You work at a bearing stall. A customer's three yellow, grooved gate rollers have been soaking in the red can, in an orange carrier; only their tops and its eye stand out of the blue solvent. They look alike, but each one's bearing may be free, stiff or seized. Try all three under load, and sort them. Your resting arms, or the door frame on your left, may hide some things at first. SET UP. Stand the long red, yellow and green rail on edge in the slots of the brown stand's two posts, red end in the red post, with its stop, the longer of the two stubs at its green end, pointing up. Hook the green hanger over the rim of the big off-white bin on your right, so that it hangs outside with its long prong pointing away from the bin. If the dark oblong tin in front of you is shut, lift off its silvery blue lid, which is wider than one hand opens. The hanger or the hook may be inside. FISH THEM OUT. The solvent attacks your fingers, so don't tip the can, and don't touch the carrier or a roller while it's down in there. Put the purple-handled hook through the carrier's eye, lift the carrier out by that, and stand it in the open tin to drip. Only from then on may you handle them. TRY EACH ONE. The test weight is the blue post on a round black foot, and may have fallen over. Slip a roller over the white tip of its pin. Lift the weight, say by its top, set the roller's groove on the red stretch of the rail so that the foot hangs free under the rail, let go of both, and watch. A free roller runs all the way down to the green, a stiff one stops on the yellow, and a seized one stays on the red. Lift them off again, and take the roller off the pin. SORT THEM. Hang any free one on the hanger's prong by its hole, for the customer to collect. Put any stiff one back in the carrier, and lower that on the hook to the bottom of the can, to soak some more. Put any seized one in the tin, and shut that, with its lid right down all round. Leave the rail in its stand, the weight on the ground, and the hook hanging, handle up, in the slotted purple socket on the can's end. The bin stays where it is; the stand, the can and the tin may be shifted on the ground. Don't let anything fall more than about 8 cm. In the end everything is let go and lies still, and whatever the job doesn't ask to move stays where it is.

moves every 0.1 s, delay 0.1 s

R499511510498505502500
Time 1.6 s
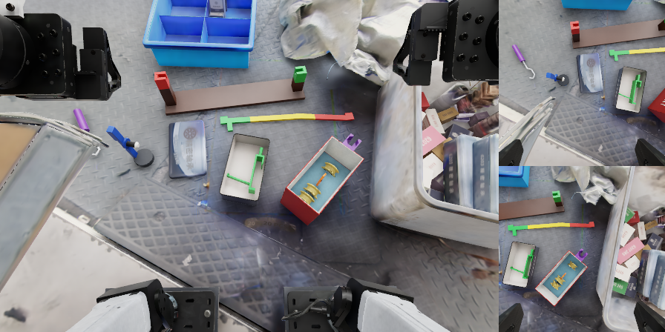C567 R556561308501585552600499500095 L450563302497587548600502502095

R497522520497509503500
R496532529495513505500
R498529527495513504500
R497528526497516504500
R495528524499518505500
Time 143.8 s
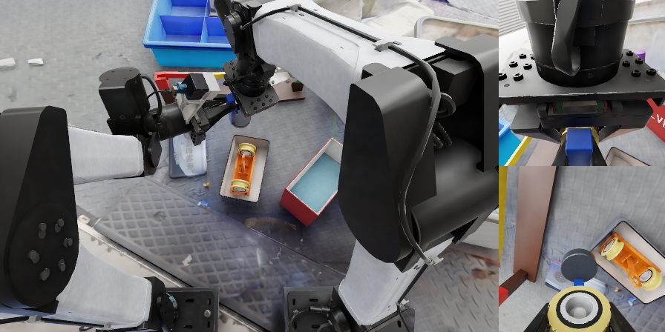C567 R497619333489597523545526415045 L492608327586516548543526414016

R492500496500498500490
R492500495
R494500497
R496500498
R498500499
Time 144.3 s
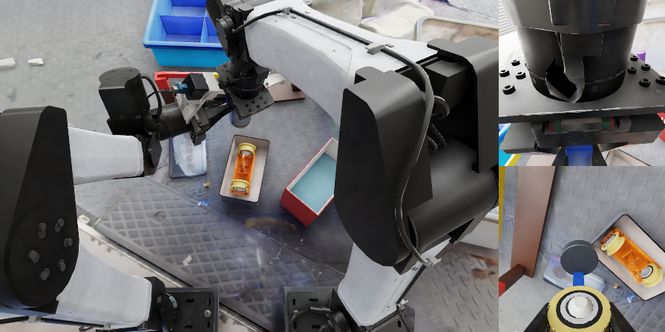C567 R495619332489597523547526416045 L492608328586516548543526414016

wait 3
R498500499500500500490
R498500499
R498500499
R498500499
R498500499
R498500499
R498500499500499500522
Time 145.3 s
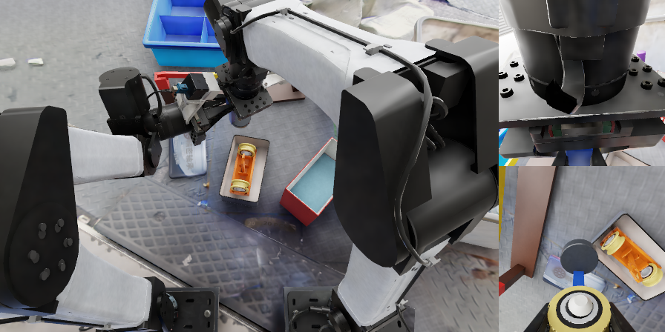C567 R495619332489597523547526416045 L492608328586516548543526414016

R498500499500499500522
R499500499500499500517
R502500501
R504500502
R503500502
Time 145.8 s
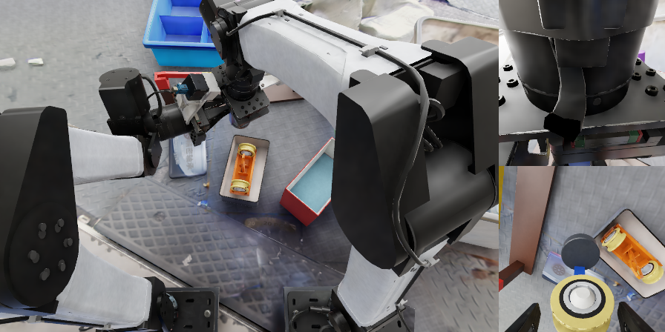C567 R493619331488597523549526416066 L492608327586516548543526413016

R516500507500504500500
R530499512500508500500
R532499513501509500500
R537499514501506500500
R536499512500503500500
R533500509
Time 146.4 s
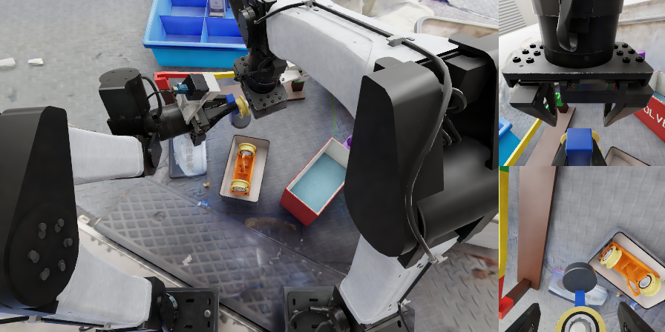C567 R503619336490597524540526412066 L492608327586516548543526413016

R536501509499498500500 L493500507499495499490
R538502510499495500500 L486502514497489498490
R540503511499492500500 L480503520496484498490
R528503508499493499500 L481505518497485499490
R528502508499492499500 L481507517496483498490
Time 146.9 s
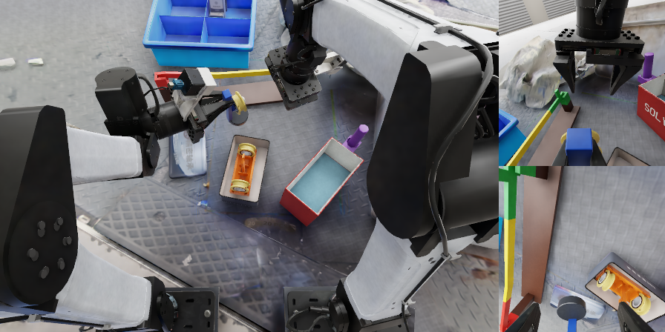C567 R519619342490596524539526412066 L490607330584515553549523416016

R530500507499491499500 L481508515496481498490
R533499508500490499500 L480508515496479497490
R527500505500493499500 L476508518497475497490
R514501502499494499500 L473507520498471496490
R502502499498495500500 L470507521498468496490
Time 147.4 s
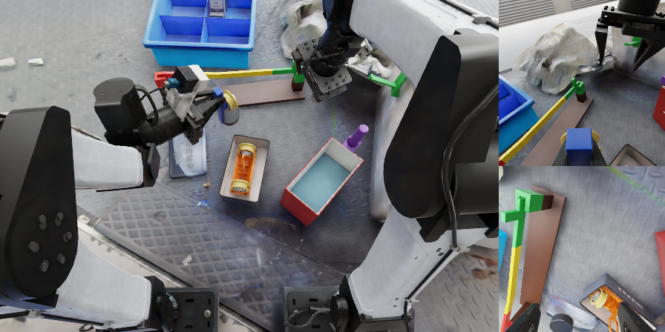C567 R532619346490596525544527415066 L485610332573516567565517426016

R497502499498496500500 L468506522498467496490
R498502498498497500500 L467504522499466496490
R498502497 L467503522500466496490
R498502498 L465504520501466495490
R498502498 L464503520501465495490
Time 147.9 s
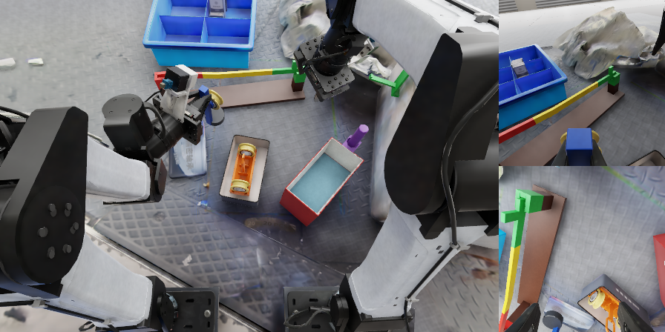C567 R532619346489596524547527416066 L476616337544520587588508453016

R498502499 L463501521501465495490
R499502499 L463497523502465496490
L463497521503464496490
L462498520502464496490
L462497523503464496490
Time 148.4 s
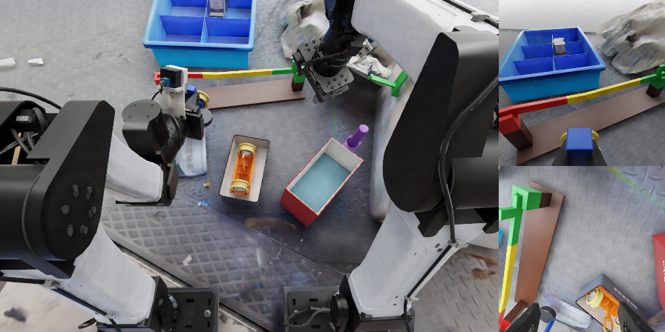C567 R531619345489597523548526416066 L469621342517525595598503482016

L461495527503463496490
L467493535504470497490
L474493537503476498490
L480494530503483499490
L485492525503488500490
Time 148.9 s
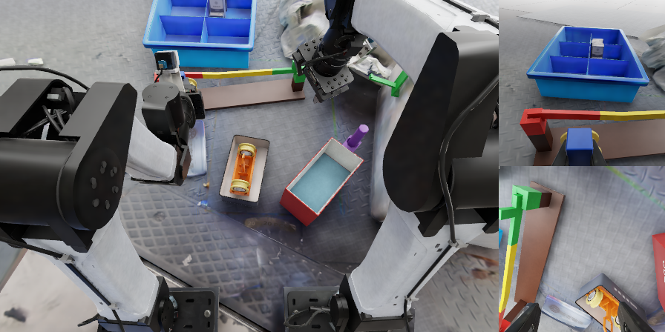C567 R531619345489597523548526416066 L462621353491525596600500510016

L490491520503492500490
L492490519503493500490
L492488518503494501490
L492489514503494501490
L492491512504494501490
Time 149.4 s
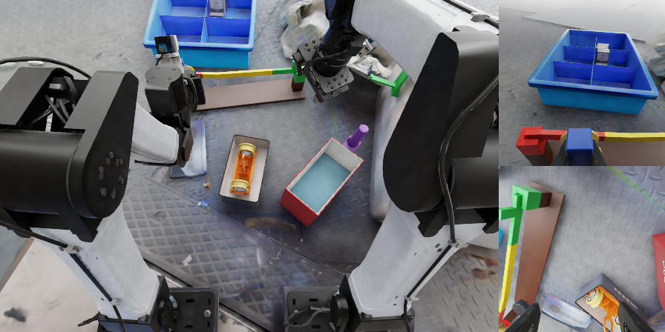C567 R531619345489597523548526416066 L462619360488525596599500512016

L491493512504494501490
L491492514505494501490
L491490515506494501490
L492488515507495501490
L492488512507495501490
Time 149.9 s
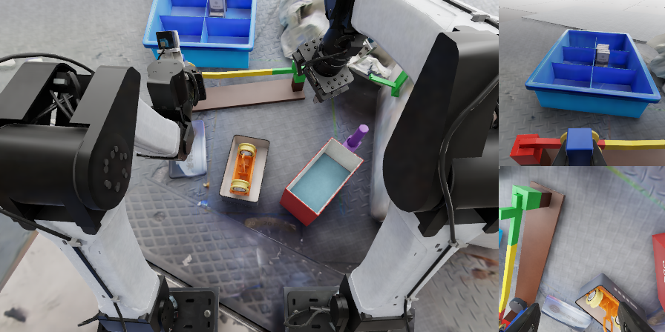C567 R531619345489597523548526416066 L462620363488525596599500512016

L492488510506495501490
L492486508506495501490
L492485508507494501490
L491486508507494501490
L492486508507494501490
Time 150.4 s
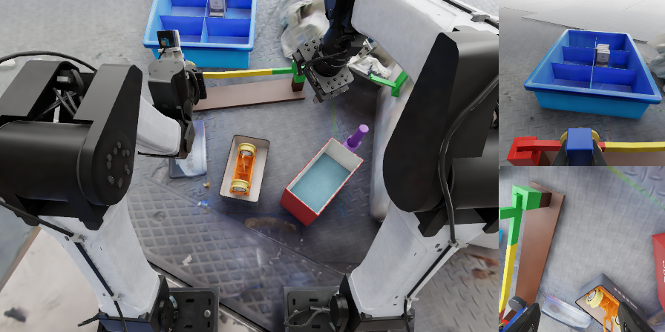C567 R531619345489597523548526416066 L462620363488525596599500512016

L492486507506495501490
L493486507506496500490
L493487505506496500490
L494487504505497500490
L494488503505497500490
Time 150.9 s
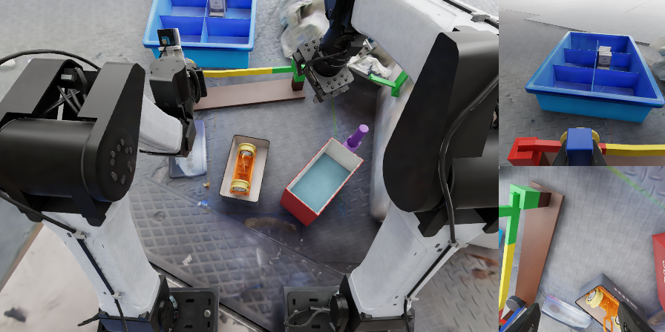C567 R531619345489597523548526416066 L461620364486524596599500514016

L496489503504498500490
L497490503504499500490
L499492502503500500490
L500493502
L500495501
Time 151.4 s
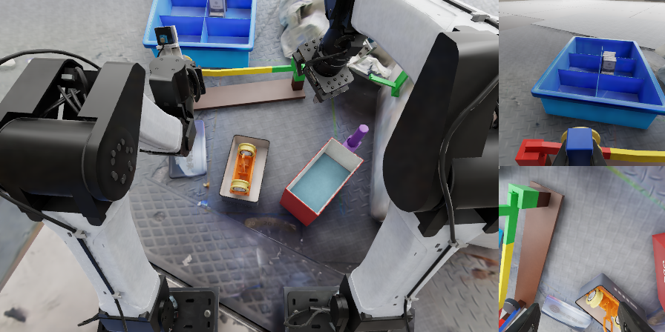C567 R531619345489597523548526416066 L460618365483521596599500517016

hold
L504512495495502500490
L504512495495502500490
L504512495495502500490
L504512494495503501490
L505511494496504502490
L505511494496504502490
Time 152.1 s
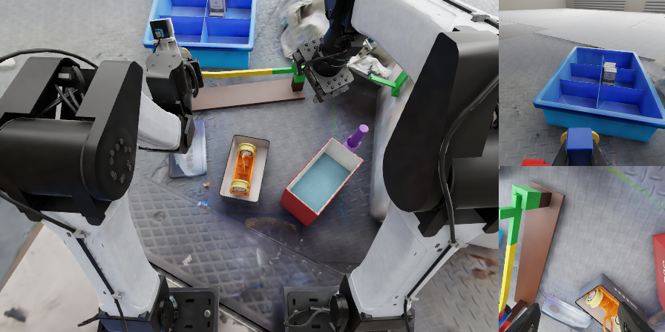C567 R531619345489597523548526416066 L459614367483516597598499518016

L504511494496503501490
L504511494496503501490
L504511494496503500490
L504511493496503500490
L504511493496503500490
L504511493496502500490
L503511494496502500490
L503512494495502501490
